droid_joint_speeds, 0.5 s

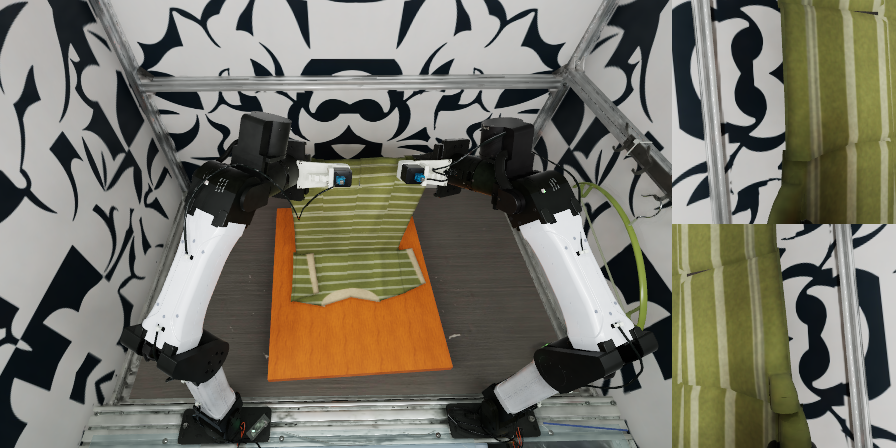R joints 20 91 116 -50 -16 -78, 394 -112 447, 73 56 -39, 49 -4 87, 11. L joints -30 98 136 -67 -6 79, 380 112 454, 80 -33 -50, -51 6 -86, 11. Camera -125 68 897, 62 -2 -78, -2 -100 1

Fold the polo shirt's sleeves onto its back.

[-0.05, 0.38, 0.42, -0.24, -0.04, -0.03, 1.00, 0.16, 0.24, 0.11, -0.01, 0.20, -0.04, 1.00]
